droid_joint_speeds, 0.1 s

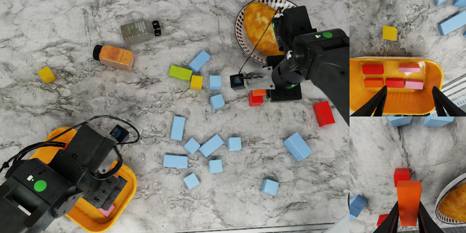R joints 8 112 88 -60 1 -83, 387 -252 68, 9 -1 -100, 100 1 9, 28. L joints -38 77 58 -62 1 0, 197 149 107, 12 -10 -99, -61 -79 1, 76. Camera 152 -3 749, 25 -1 -97, -6 -100 0

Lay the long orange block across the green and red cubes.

[-0.04, 0.03, -0.04, 0.04, -0.01, -0.02, 1.00, 0.00, 0.00, 0.00, 0.00, 0.00, 0.00, 0.16]
